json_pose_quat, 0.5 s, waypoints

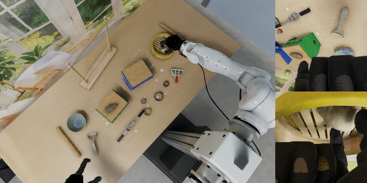R 481 -375 47, 21 54 -82, -92 39 2, 26, tips -7 -134 177, 0 -180 182, 3 -140 115, 13 -136 104, 23 -130 90. L 295 416 267, -41 -69 -59, 86 -8 -50, 78, tips -60 106 183, -58 209 184, -9 137 114, 2 136 103, 13 133 91. Camera 287 129 1130, 12 -16 -98, -75 -66 1
{"right": {"position": [0.481, -0.375, 0.047], "rotation": [0.248, -0.522, 0.797, 0.175], "gripper": 0.026, "thumb": [-0.007, -0.134, 0.177], "index": [0.000, -0.180, 0.182], "middle": [0.003, -0.140, 0.115], "ring": [0.013, -0.136, 0.104], "little": [0.023, -0.130, 0.090]}, "left": {"position": [0.295, 0.416, 0.267], "rotation": [0.081, 0.587, 0.672, -0.444], "gripper": 0.078, "thumb": [-0.060, 0.106, 0.183], "index": [-0.058, 0.209, 0.184], "middle": [-0.009, 0.137, 0.114], "ring": [0.002, 0.136, 0.103], "little": [0.013, 0.133, 0.091]}}

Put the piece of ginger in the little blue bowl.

{"right": {"position": [0.482, -0.374, 0.068], "rotation": [0.248, -0.522, 0.797, 0.174], "gripper": 0.029}, "left": {"position": [0.322, 0.367, 0.249], "rotation": [0.110, 0.613, 0.659, -0.422], "gripper": 0.077}}
